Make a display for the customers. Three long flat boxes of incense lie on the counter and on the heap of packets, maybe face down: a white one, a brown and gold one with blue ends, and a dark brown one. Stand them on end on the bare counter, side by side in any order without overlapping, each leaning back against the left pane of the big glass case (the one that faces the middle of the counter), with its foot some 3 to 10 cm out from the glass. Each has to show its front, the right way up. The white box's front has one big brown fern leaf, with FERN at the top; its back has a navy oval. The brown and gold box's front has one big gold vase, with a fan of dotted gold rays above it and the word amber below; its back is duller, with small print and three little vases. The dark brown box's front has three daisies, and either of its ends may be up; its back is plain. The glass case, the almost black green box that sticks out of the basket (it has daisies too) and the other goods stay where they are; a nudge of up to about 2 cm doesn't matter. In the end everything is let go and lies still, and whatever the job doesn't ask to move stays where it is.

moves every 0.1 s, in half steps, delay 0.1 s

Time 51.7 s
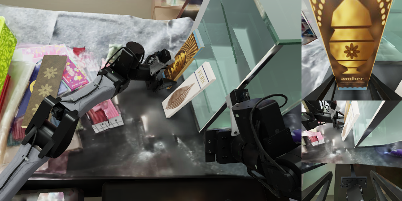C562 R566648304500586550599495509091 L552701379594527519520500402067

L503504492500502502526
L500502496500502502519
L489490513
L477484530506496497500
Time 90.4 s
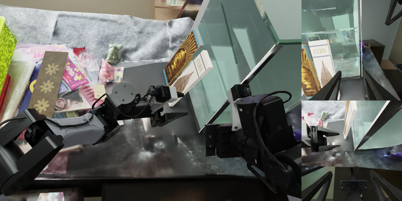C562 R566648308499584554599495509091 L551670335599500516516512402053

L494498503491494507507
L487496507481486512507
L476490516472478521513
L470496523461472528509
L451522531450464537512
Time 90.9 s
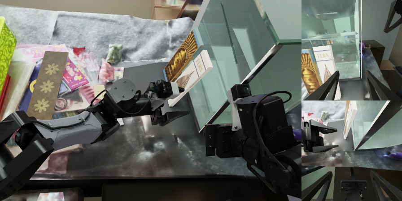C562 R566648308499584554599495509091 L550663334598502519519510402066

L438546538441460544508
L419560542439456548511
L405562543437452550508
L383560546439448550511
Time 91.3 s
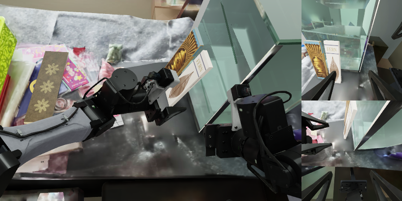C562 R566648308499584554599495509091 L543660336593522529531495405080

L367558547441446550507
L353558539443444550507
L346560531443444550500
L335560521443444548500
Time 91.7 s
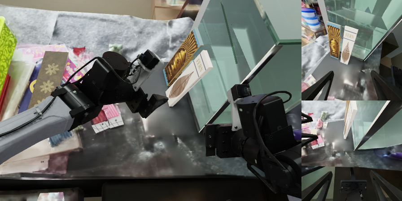C562 R566648308499584554599495509091 L527660341579546541552484416091

L328556515443442548500
L318554506445442547500
L313550497445442547500
L308548487445442547500
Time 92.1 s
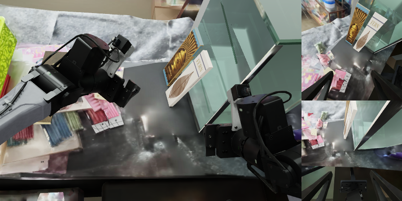C562 R566648308499584554599495509091 L502661345556569546576480438091

L307544478445442547500
L306554468443442546500
L307562460439442548500
L316558453441446546500
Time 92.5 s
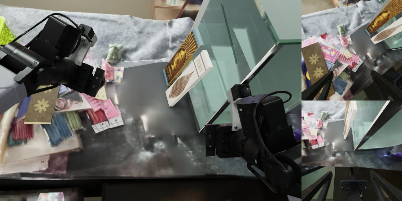C562 R566648308499584554599495509091 L480662346535584542590483460091

L326548448443448542500
L354550449448456539500
L375552449450462535500
L414554457459474528500
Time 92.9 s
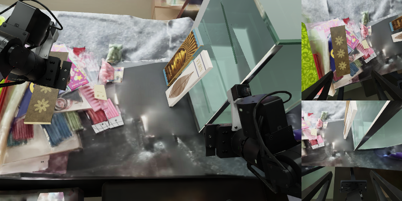C562 R566648308499584554599495509091 L458661343515593534598491483091

L441556466466482523500
L460552474470486517500
L468550479474488515500
L472546481477490512500
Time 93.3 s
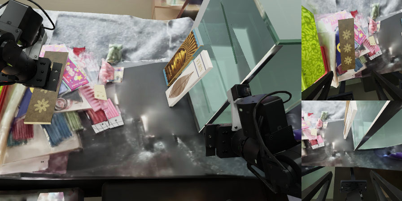C562 R566648308499584554599495509091 L453662340509595529599494488091

L476542483479492510500
L478542484479492510500
L476542483479492510500
L476542483479492510500
L476542483479492510500
L476542483479492510500
L476542483479492510500
L478540484481494510500
L483534486483494508500
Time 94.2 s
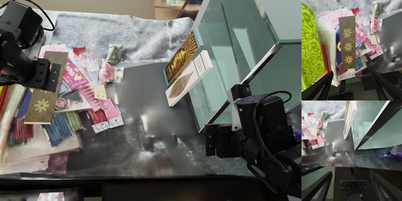C562 R566648308499584554599495509091 L452664340507597525599495489091

L487522489489496507500
L489516491493496505500
L491514493493496505500
L491514493493496505500
L491514493493496505500
L493514493495498506500
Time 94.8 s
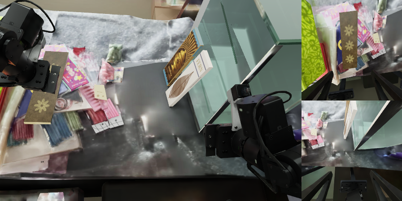C562 R566648308499584554599495509091 L451665339506597523599496490091

L493514493495498506500
L493514493496498504500
L495512493496498504500
L495512493496498504500
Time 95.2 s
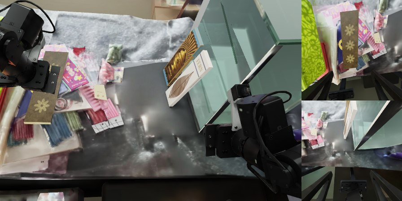C562 R566648308499584554599495509091 L451666339505597523599497490091

L494510495
L496510496
L496510496
L496510496
L496510496
L496510496
L496510496
L496508496
L498506496
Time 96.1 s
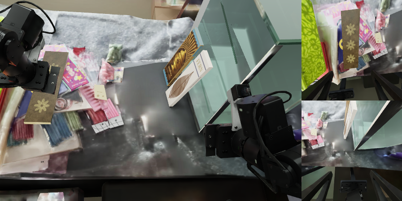C562 R566648308499584554599495509091 L451666339504597522600498491091

L498504496
L500504496
L500504496
L500502498
hold
L501526506
L503550514
L502564518498502500500
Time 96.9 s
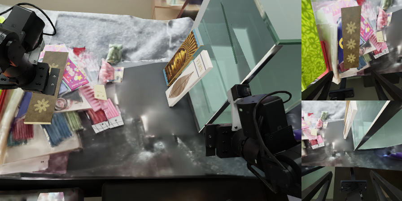C562 R566648308499584554599495509091 L450670337503598518600499492091

L505560531
L506552539508502497500
L506548541513502495500
L506550541513502495500
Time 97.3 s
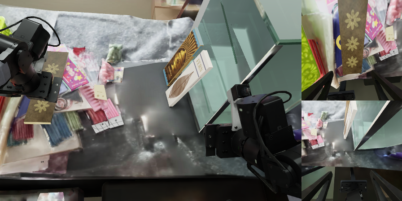C562 R566648308499584554599495509091 L450681339502599515600499492091

L504550539511504495500
L506548541510504497500
L506546539510504497500
L509540535510504497500
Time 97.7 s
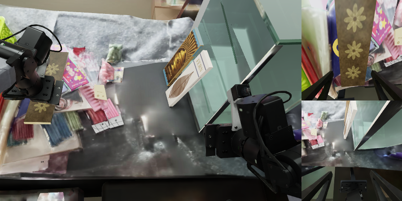C562 R566648308499584554599495509091 L449689341502599515600499493091

L507538533510504497500
L507530531510504497500
L505528529510504497500
L506518525510504497500
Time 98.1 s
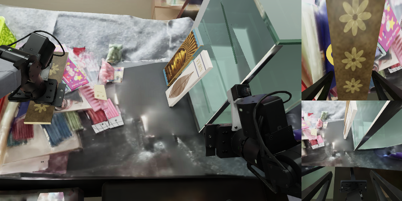C562 R566648308499584554599495509091 L450695343502599516600499493091

L506518525510504497500
L506516523508504497500
L506516523508504497500
L506516523508504497500
L506516523508504497500
L506508523510504497500
L506498523513502495500
L506498523513502495500
L506500523511504495500
L506500523511504495500
L506500523513504495500
L506500523511504495500
L506500523511504495500
L506500523511504495500
L506500523511502495500
L506500523511504495500
L506500523511504495500
L506500523511504495500
L506500523511504495500
L506500523511502495500
L505496513506502499500
L504494504500500500500
L504494504500500500461
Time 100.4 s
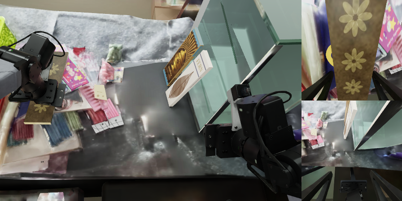C562 R566648308499584554599495509091 L450695343502599516600499493091

L504494504500500500461
L507494507502500498479
L509494507500500496480
L507494507500500496480
L507494507
L509494507
L509494507
L509494507
L509494507
L509494507
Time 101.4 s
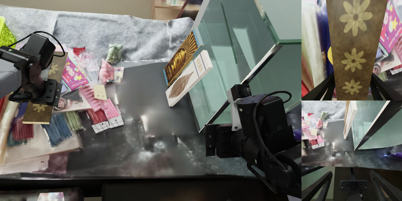C562 R566648308499584554599495509091 L449695343500599516600501493073

L508494505
L508494505
L506494505
L506496505
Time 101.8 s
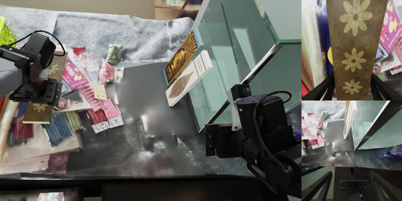C562 R566648308499584554599495509091 L449695343500599516600501494073

L506494505
L506494505
L506494505
L506494505
L506496505
L506496505
L506496505
L506496505
L502480500
L500466498502500500490
L502450498
L502440496502502498490
L509428493502504496490
L513418489505508494490
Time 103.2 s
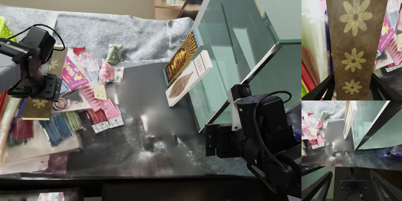C562 R566648308499584554599495509091 L450689344501599516600500494073

L553424497515520487490
L588434503526530479490
L624442505535542471490
L650436511546550464490
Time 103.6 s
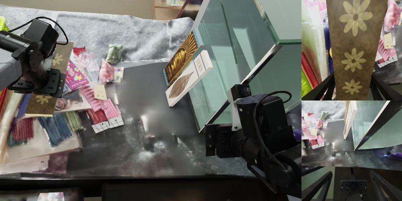C562 R566648308499584554599495509091 L459683344508598519599495486073

L655438516552554461490
L655440520555554457490
L657458520553554457490
L659468520551554457490
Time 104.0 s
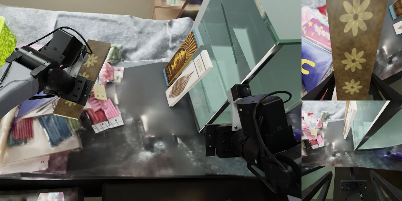C562 R566648308499584554599495509091 L478682344526592528593485465073

L661464516553554455490
L663458515557554452490
L660460510557554452490
L654462504557554450490
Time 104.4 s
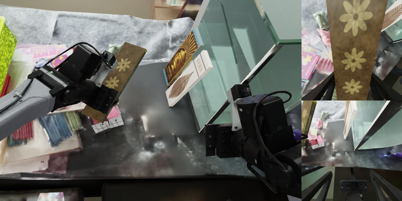C562 R566648308499584554599495509091 L498683343548581534579478442073

L649464499559554450490
L643464494560554448490
L636460490564552446490
L630454485566552444490
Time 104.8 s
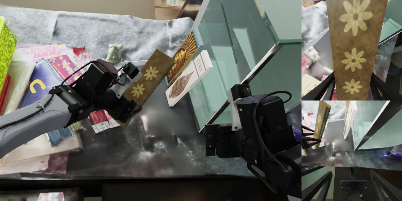C562 R566648308499584554599495509091 L517686342569564534559476423073

L617450478568550445490
L607444473570548443490
L596436470574546441490
L586426467577546439490
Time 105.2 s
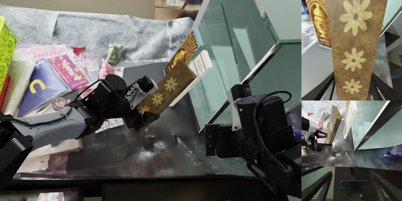C562 R566648308499584554599495509091 L533690340586543529538484409073

L572422465574542441490
L560420462572538445490
L559422470559526456490
L564422480548518463490
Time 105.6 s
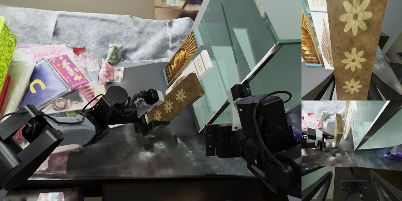C562 R566648308499584554599495509091 L542692337596521520521498402073

L552418487539512470490
L531422489533508475490
L513436489528506481490
L509444491526506483490
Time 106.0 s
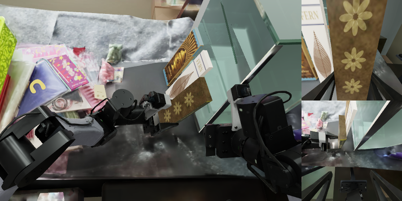C562 R566648308499584554599495509091 L548689336598512517517504402073

L507442491522504484490
L503438492520502484490
L503440492520502484490
L503440492520502484490
L503440492520502484490
L503440492520502484490
L503440492520502484490
L503442492518502486490
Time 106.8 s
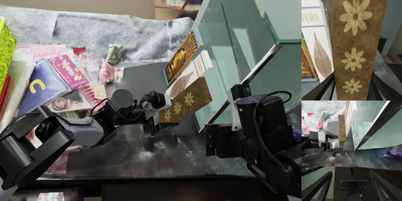C562 R566648308499584554599495509091 L548688336598511517517506402073

L503448492517502488490
L503456492513502489490
L503458492513502491490
L501460492511502491490
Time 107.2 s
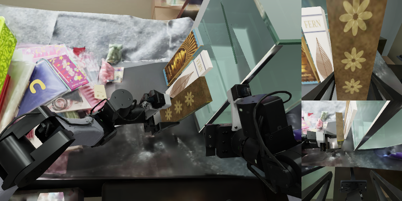C562 R566648308499584554599495509091 L548686336598508518517508402073

L501460492511502491490
L503462492511502491490
L501462492511502491490
L501464492509502493490
L501464492509502493490
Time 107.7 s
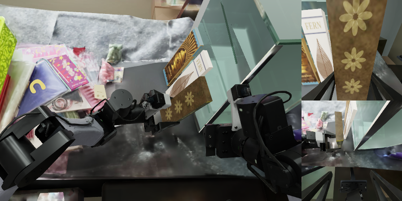C562 R566648308499584554599495509091 L549686337598508518517509402073

L501464492509502493490
L501464492509502493490
L501464492509502493490
L503464492509502493490
L501466492509502493490
L501470492507502495490
L501478494506502497490
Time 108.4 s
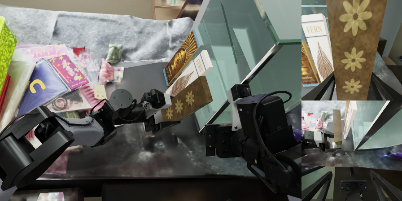C562 R566648308499584554599495509091 L549684336598506518517510402073

L501482494504502496490
L501484494
L501484494
L501484494
L501486494
L501486494
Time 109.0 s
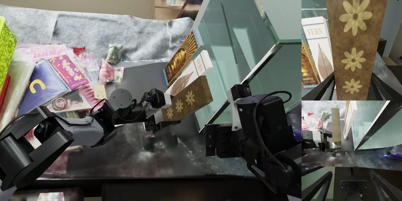C562 R566648308499584554599495509091 L549683336598505518517511402073

L501488494
L500492496
L498494496
L498496498
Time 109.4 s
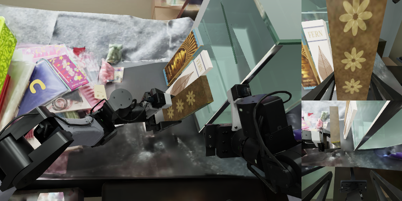C562 R566648308499584554599495509091 L549682336598504517517512402073

L498496498
L498494498
L498496498
L498496498
L498496498
L498496498
L498496498
L500496498
L500496498
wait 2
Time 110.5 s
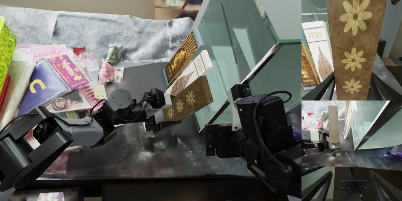C562 R566648308499584554599495509091 L549681336598504517516512402073

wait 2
L514510501494500499490
L530520503488498501490
L539524510490498501490
L546530521490496501490
L541554532489494505490
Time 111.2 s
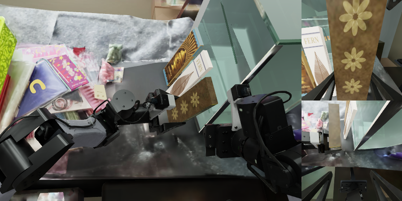C562 R566648308499584554599495509091 L552677334599500514514513402073

L534588540487492511490
L528606541484490516490
L524606539484492518490
L521600532484492520490
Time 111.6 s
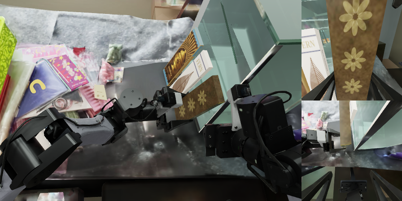C562 R566648308499584554599495509091 L557679336599499514514514402073

L519598530486492521490
L513598525486492521490
L512600523486492521490
L508596521486492519490
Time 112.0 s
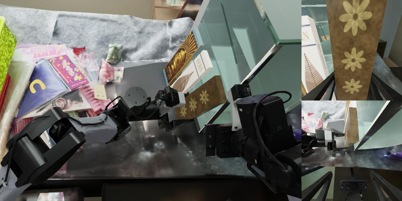C562 R566648308499584554599495509091 L559683338599503514514513402073

L508590521488492517490
L506580519490492515490
L506574519490492515490
L506570519491494513490
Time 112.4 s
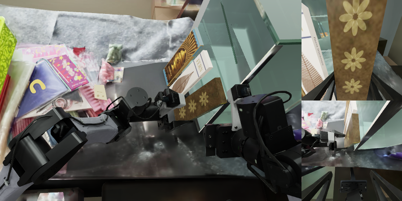C562 R566648308499584554599495509091 L559686338599505514514512402073

L506570517489494513490
L504558517491494509490
L505550515491494509490
L503550514491494509490
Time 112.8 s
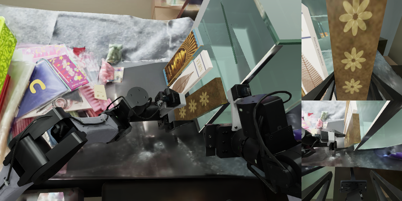C562 R566648308499584554599495509091 L560686338599505514514512402073

L503552514491494509490
L505552515491494509490
L505552515491494509490
L503552514491494509490
L503552514491494509490
L505552515491494509490
L505552515491494509490
L503552514491494509490
L503552514491494509490
L503552514491494509490
L503552514491494509490
L503552514491494509490
L505550515491494509490
L503546512491494507490
L501530508493496505490
L501514506
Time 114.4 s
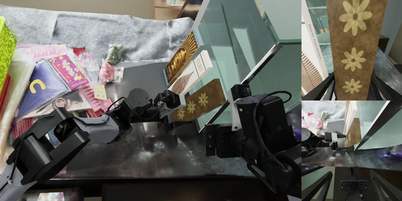C562 R566648308499584554599495509091 L560691340598509516515510402073

L502506504
L502506504
L502506504
L502506504
L502506502
L502508502
L500508502
